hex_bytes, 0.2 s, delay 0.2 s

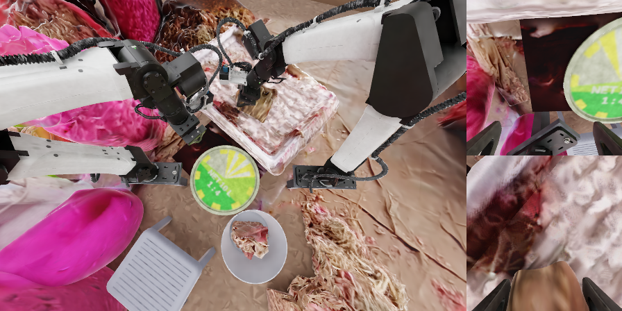R 16 494 377, -47 88 8, 7 -5 100, 72. L -152 446 214, 2 100 1, 69 -1 -72, 94. Camera 896, -2 96 27, 100 2 0

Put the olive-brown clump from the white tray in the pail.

78A6585D37E979582E4E2800800800800800800000
